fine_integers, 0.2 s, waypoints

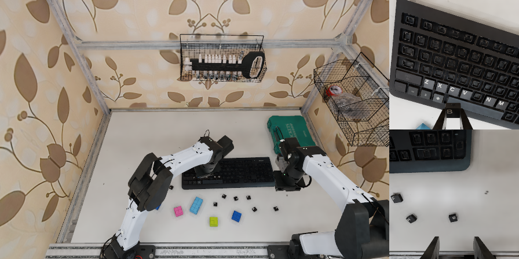R 220 -284 103, -1 1 -100, -1 -100 -1, 36. L 309 21 69, 18 11 -98, 32 -95 -4, 14. Camera -123 52 905, 63 1 -78, 0 -100 -1
21980,-28380,10323,-31359,102,149,3589,30892,2067,6931,-30106,-4835,-3049,1413

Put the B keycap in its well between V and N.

21987,-28372,10323,-31339,98,146,3636,30966,279,5251,-29774,-2571,-2983,0
